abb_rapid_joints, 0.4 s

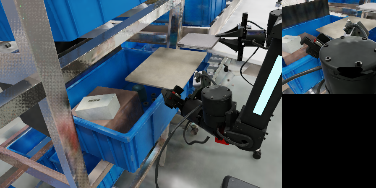R joints 21 79 9 60 12 94, 337 -157 266, 98 14 -15, 15 1 99, 12. L joints -4 110 20 76 24 52, 386 149 197, 86 -47 -20, 46 54 70, 55. Camera 210 635 610, 38 -68 -62, -87 -49 0
T_ROB_R: MoveAbsJ [20.6,79.2,9.5,60.1,12.4,94.0], vmax, fine, tool0;
T_ROB_R: g_MoveTo 11.9;
T_ROB_L: MoveAbsJ [-3.9,110.3,20.1,76.2,24.3,51.7], vmax, fine, tool0;
T_ROB_L: g_MoveTo 55.0;

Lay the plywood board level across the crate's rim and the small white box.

T_ROB_R: g_MoveTo 0.0;
T_ROB_L: MoveAbsJ [0.5,120.2,21.3,87.9,43.2,65.2], vmax, fine, tool0;
T_ROB_L: g_MoveTo 45.9;
